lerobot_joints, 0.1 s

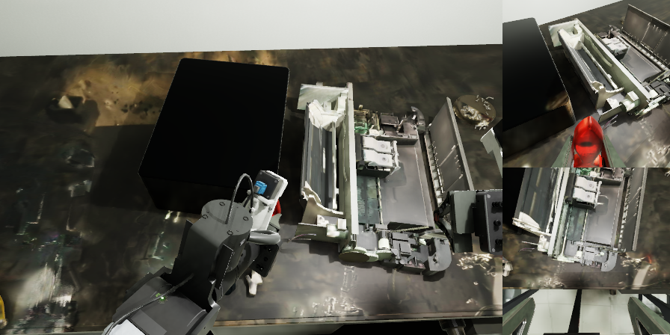R joints -13 76 97 -83 -6 -11, 275 -275 302, 48 0 -88, 0 -100 0, 92. L joints -36 76 51 -6 0 -1, 333 -14 202, 70 -51 -50, -59 -81 1, 26. Camera 100 24 699, 55 -2 -83, -4 -100 0
{"right_j1.pos": -13.1, "right_j2.pos": 76.4, "right_j3.pos": 97.5, "right_j4.pos": -83.0, "right_j5.pos": -6.1, "right_j6.pos": -11.5, "right_grip.pos": 100, "left_j1.pos": -36.2, "left_j2.pos": 75.5, "left_j3.pos": 51.4, "left_j4.pos": -5.6, "left_j5.pos": 0.1, "left_j6.pos": -0.5, "left_grip.pos": 28}

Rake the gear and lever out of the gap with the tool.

{"right_j1.pos": -13.1, "right_j2.pos": 76.4, "right_j3.pos": 97.5, "right_j4.pos": -83.0, "right_j5.pos": -6.1, "right_j6.pos": -11.5, "right_grip.pos": 100, "left_j1.pos": -35.0, "left_j2.pos": 73.7, "left_j3.pos": 51.5, "left_j4.pos": -5.7, "left_j5.pos": -0.6, "left_j6.pos": -0.2, "left_grip.pos": 0}
